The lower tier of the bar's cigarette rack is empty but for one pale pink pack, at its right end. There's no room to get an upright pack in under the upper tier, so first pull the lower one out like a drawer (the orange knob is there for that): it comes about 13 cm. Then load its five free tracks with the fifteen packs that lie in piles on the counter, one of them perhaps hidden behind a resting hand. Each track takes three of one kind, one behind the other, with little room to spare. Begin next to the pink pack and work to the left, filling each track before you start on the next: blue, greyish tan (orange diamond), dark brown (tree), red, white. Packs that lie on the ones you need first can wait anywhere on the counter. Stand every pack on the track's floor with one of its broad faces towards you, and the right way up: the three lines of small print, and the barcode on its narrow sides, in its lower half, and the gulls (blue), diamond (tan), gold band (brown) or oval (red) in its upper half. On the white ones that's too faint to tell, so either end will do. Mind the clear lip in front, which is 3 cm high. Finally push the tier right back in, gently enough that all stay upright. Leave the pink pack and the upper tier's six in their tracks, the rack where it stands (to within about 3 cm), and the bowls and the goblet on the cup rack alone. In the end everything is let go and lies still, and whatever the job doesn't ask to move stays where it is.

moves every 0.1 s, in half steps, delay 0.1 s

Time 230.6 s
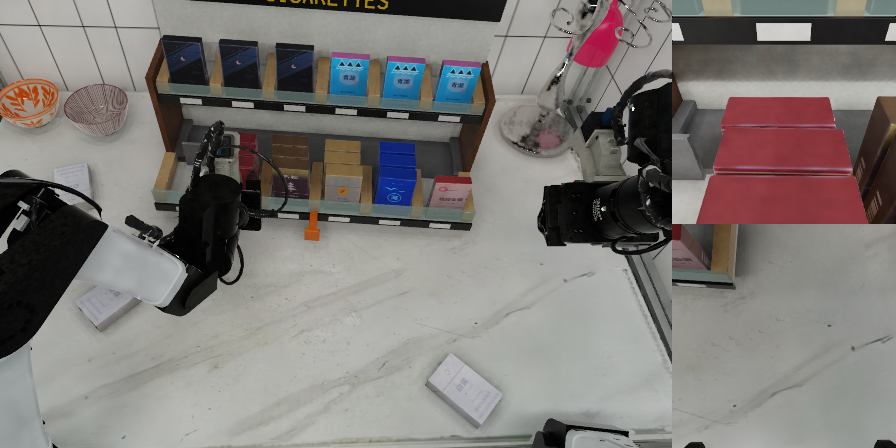C553 R579629353500587550600498504070 L465657391503527596600502496049

L500498500500500500530
L500500500500500500519
hold
hold
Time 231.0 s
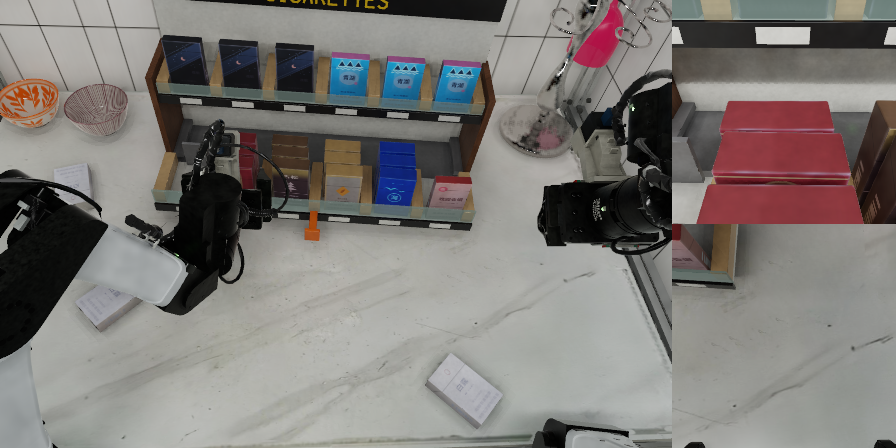C553 R579629353500587550600498504070 L465657392503527596600502496077

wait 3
L498498499
L498494499501500498500
L498488492496502499500
L497482486493504500500
L494474469477508501500
L493464454464512499500
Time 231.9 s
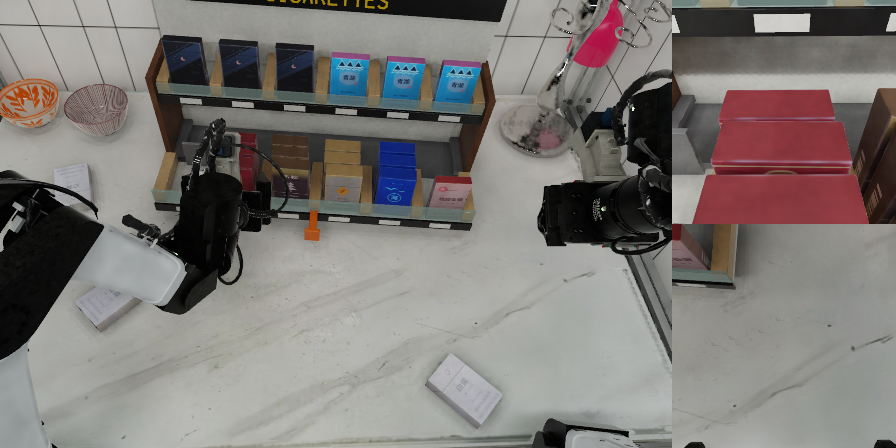C553 R579629353500587550600498504070 L465657390504531595600503495077

L487456435447522502500
L480460423432528507500
L467476417423534513500
L459500408415540517500
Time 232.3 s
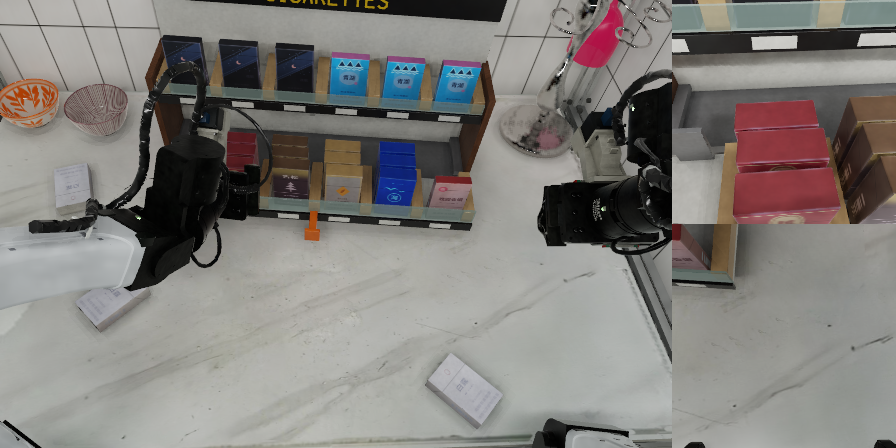C553 R579629353500587550600498504070 L463645384513547587599500486077

L446530399410544525500
L436544392406548530500
L432542387408548534500
L431540389410546535500
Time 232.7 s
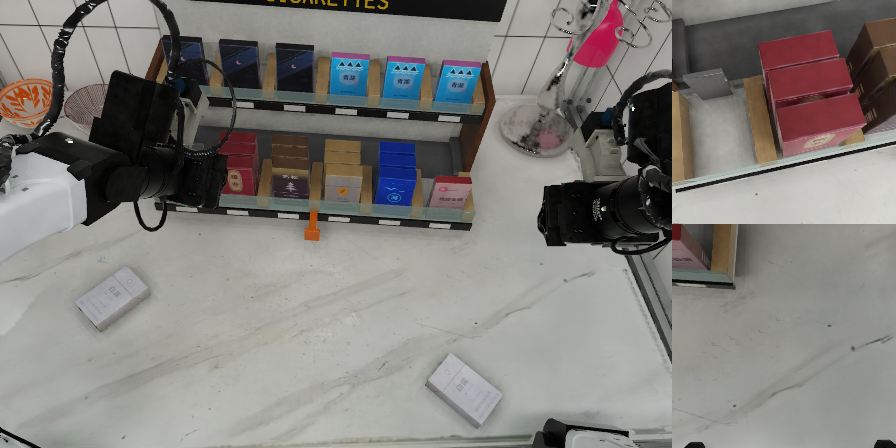C553 R579629353500587550600498504070 L452640376518576562596501471077

L431546392412546539500
L428548392413544542500
L426544400416544544500
L423540408419544546500
